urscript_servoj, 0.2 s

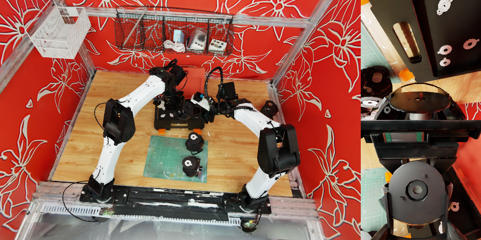R joints 18 99 69 -24 -42 -48, 367 -69 160, 22 77 -60, 97 -21 8, 59. L joints -33 130 123 -71 18 -112, 384 0 135, 0 -37 -93, 98 -20 8, 26. Camera -153 -9 897, 54 1 -84, 6 -100 2
servoj([0.3201, 1.7252, 1.2033, -0.4123, -0.7382, -0.8381]) # right
rq_move(99) # right
servoj([-0.5713, 2.2647, 2.1526, -1.2444, 0.3143, -1.9571]) # left
rq_move(187) # left

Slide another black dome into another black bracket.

rq_move(130) # right
servoj([-0.5617, 2.2660, 2.1940, -1.3221, 0.3162, -1.9371]) # left
rq_move(148) # left
